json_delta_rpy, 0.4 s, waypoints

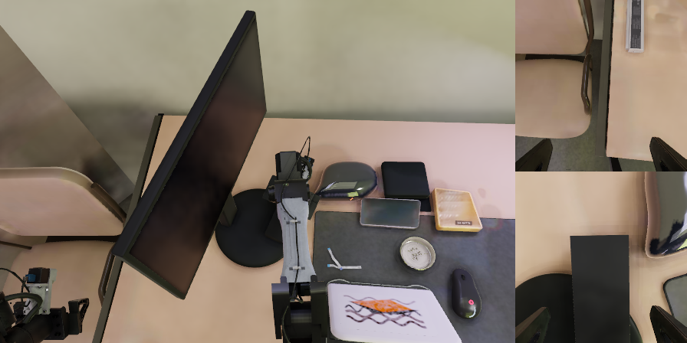R 581 -185 64, 39 0 -92, -37 -91 -16, 92. L 255 311 180, 60 3 -80, 6 -100 0, 90. Camera 142 -205 985, 49 11 -86, 7 -99 -9

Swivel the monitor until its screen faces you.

{"right": {"position": {"x": 11.4, "y": -0.7, "z": -19.0}, "rotation": {"roll": 0.4, "pitch": -0.7, "yaw": -0.5}}}
